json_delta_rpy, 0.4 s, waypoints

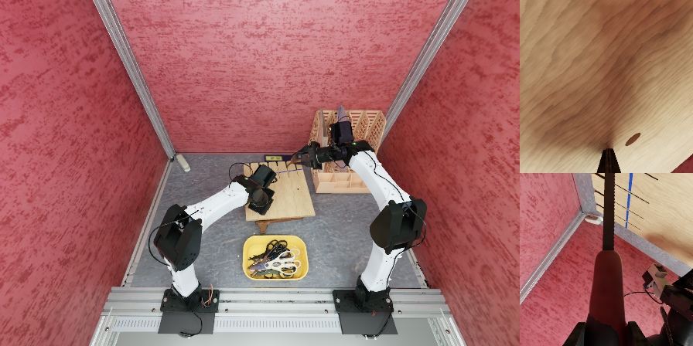R 436 -79 289, 26 83 -49, -83 -7 -56, 29. L 323 28 134, 27 -32 -91, 77 -49 40, 0. Camera -121 62 885, 63 0 -77, 0 -100 0

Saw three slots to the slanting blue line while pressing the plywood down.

{"right": {"position": {"x": 15.2, "y": 2.8, "z": -17.3}, "rotation": {"roll": -0.1, "pitch": 1.8, "yaw": 0.4}, "grip": 0.00}, "left": {"position": {"x": -2.5, "y": 1.8, "z": -10.9}, "rotation": {"roll": 1.0, "pitch": 1.5, "yaw": 0.4}}}
